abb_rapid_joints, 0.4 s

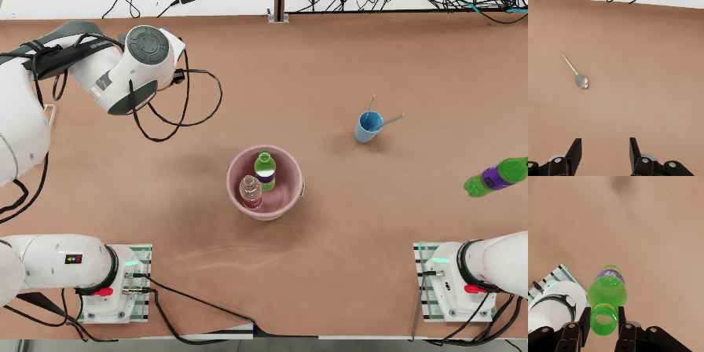R joints 14 -70 -7 -153 -8 84 -40, 199 -531 386, 1 -1 -100, 76 -65 1, 32. L joints 1 -15 -29 -140 26 136 -62, 480 353 270, 39 28 -87, 30 -94 -17, 54. Camera -47 49 1027, 32 1 -95, -1 -100 -2
T_ROB_R: MoveAbsJ [13.6,-69.6,-7.1,-152.8,-8.1,83.8,-40.1], vmax, fine, tool0;
T_ROB_R: g_MoveTo 32.5;
T_ROB_L: MoveAbsJ [0.8,-15.4,-28.6,-140.3,25.9,135.9,-62.0], vmax, fine, tool0;
T_ROB_L: g_MoveTo 53.8;

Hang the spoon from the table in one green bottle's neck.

T_ROB_R: MoveAbsJ [18.8,-58.7,8.4,-141.4,6.6,83.1,-26.8], vmax, fine, tool0;
T_ROB_R: g_MoveTo 0.1;
T_ROB_L: MoveAbsJ [12.9,1.1,-31.3,-138.0,56.6,141.1,-98.8], vmax, fine, tool0;
T_ROB_L: g_MoveTo 53.5;
